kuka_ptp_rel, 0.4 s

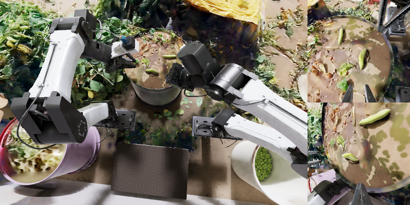R joints 53 53 45 -42 -7 64, 145 -4 366, 29 58 -76, -4 -78 -62, 1. L joints 7 69 55 -77 47 92, 185 128 374, 7 -73 -68, -100 -10 0, 20. Camera -83 -1 923, 23 7 -97, 9 -99 -5

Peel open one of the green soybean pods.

R: PTP_REL {A1 -0.09, A2 -0.20, A3 -0.31, A4 0.09, A5 -0.05, A6 -0.12}
R: GRIP(1.0)
L: PTP_REL {A1 -1.86, A2 1.42, A3 -1.15, A4 0.29, A5 1.05, A6 3.75}
L: GRIP(19.2)
